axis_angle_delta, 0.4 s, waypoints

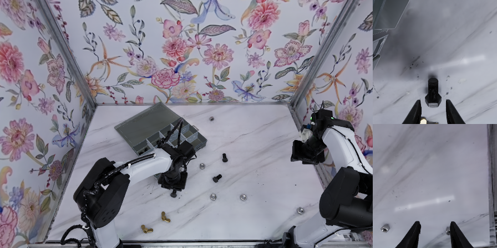R 303 -396 138, 13 0 -99, -26 -97 -3, 40. L 235 94 47, 0 -1 -100, -21 -98 1, 33. Camera -124 40 870, 64 0 -76, -1 -100 -1

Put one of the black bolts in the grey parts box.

right position: 0.0 0.0 0.0; rotation: -0.24 -0.96 0.14 0.1; gripper: 4.0
left position: 0.0 -0.1 -3.1; rotation: 0.82 0.57 -0.03 1.2; gripper: 3.4
